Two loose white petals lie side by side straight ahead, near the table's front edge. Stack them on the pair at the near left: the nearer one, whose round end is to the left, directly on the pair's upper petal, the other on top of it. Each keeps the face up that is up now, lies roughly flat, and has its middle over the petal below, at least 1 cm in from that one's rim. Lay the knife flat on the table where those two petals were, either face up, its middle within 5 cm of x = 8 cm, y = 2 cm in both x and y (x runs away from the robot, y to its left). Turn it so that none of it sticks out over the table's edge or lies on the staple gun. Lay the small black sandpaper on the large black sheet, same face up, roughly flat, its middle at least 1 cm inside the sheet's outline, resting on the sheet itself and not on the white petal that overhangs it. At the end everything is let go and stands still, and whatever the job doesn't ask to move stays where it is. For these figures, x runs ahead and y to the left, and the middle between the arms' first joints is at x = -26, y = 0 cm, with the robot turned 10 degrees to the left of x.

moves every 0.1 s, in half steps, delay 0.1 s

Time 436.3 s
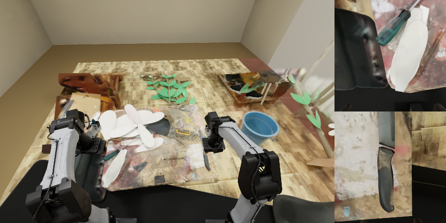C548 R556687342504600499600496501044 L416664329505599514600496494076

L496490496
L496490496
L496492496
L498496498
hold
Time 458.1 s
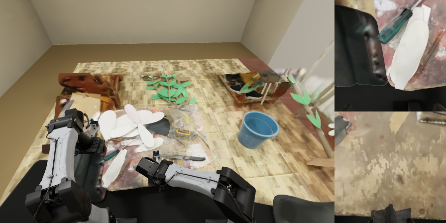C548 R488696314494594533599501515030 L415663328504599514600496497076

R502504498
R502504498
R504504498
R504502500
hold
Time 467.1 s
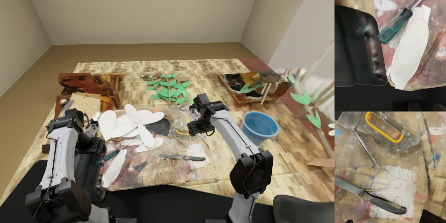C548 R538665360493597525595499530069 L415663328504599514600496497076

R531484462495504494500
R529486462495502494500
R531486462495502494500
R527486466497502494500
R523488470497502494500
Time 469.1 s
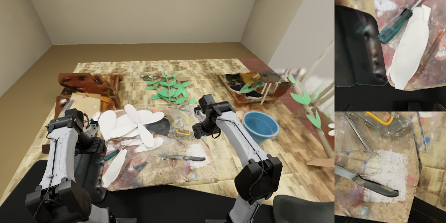C548 R543662354497598522596496529069 L415663328504599514600496497076

hold
hold
hold
hold
hold
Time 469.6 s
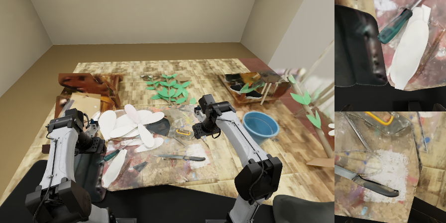C548 R543662354497598522596496529069 L415663328504599514600496497076

hold
hold
hold
hold
hold
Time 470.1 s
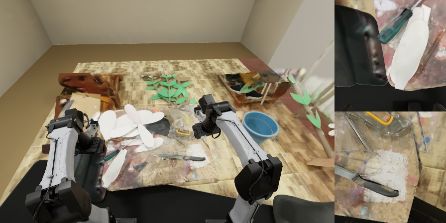C548 R543662354497598522596496529069 L415663328504599514600496497076

done
